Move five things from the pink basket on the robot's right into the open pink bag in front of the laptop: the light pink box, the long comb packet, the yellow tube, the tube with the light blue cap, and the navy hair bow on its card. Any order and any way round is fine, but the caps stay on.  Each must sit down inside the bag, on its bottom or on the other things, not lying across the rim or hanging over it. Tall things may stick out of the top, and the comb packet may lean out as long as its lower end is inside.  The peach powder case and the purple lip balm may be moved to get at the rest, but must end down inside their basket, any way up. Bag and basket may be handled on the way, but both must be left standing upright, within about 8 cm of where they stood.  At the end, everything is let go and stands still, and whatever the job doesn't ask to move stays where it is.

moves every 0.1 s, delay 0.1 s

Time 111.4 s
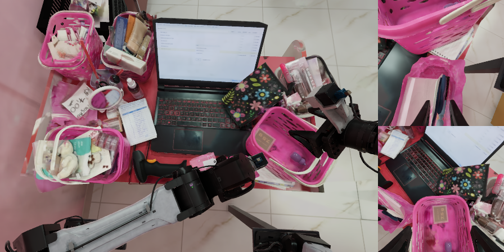C574 R563618282453575547570499571076 L527649253554583517540493408026

L441485506499500505500
L449500503498501507500
L451501500498502507500
L453497500498503506500
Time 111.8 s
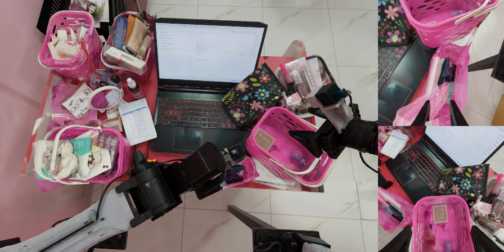C574 R563618282453575547570499571076 L514639256555581519542493409026

L454494500498502504500
L465498498498502504500
L470502496498503504500
L473505496498503505500
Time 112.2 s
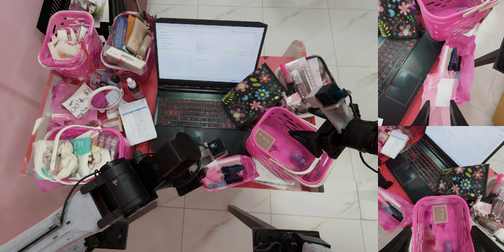C574 R563618282453575547570499571076 L503634258555581520542494409026

L472505497498502505500
L474503497498502504500
L477503496498502504500
L479504496498502504500
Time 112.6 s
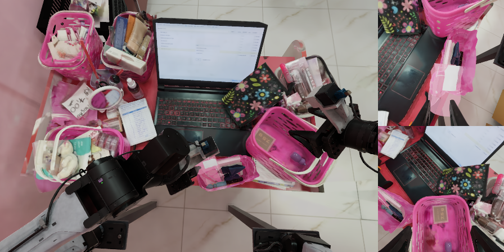C574 R563618282453575547570499571076 L498632259554582519541494409026

L480505496498502504500
L481504496498501503500
L481503496498501502500
L483503496498501502500
